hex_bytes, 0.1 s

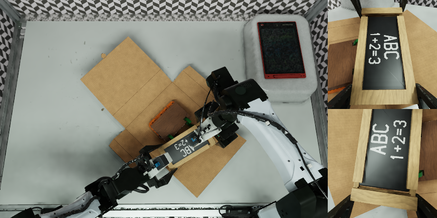R 147 743 117, -19 96 -20, -60 5 80, 85. L 15 784 36, 76 44 48, 52 4 -85, 84. Camera 851, 1 97 25, 100 -1 0

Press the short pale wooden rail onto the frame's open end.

7FD8097FF7FC7EE7FE1B37FB8018018008008003FE
